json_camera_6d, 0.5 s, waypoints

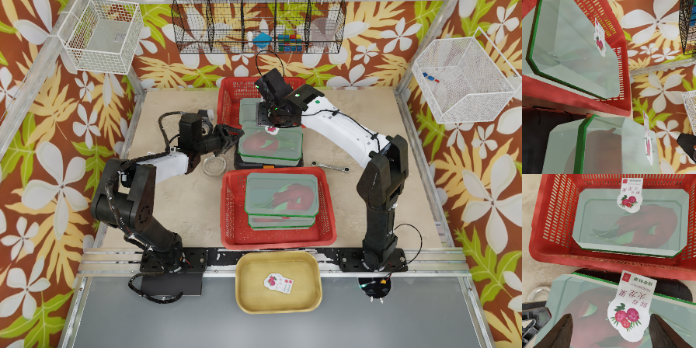R 26 -178 867, -20 -9 97, 98 -1 20, 61. L -74 -128 918, 76 -30 58, 44 -42 -80, 33. Camera 887, -1 -49 -87
{"right": {"position": [0.026, -0.178, 0.867], "rotation": [0.006, -0.996, -0.093, 0.979, -0.014, 0.204], "gripper": 0.061}, "left": {"position": [-0.074, -0.128, 0.918], "rotation": [-0.478, -0.859, 0.184, 0.441, -0.416, -0.795], "gripper": 0.033}}

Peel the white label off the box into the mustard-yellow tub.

{"right": {"position": [0.025, -0.196, 0.903], "rotation": [0.018, -0.990, -0.143, 1.000, 0.015, 0.022], "gripper": 0.061}, "left": {"position": [-0.075, -0.124, 0.922], "rotation": [-0.478, -0.855, 0.201, 0.451, -0.435, -0.779], "gripper": 0.031}}
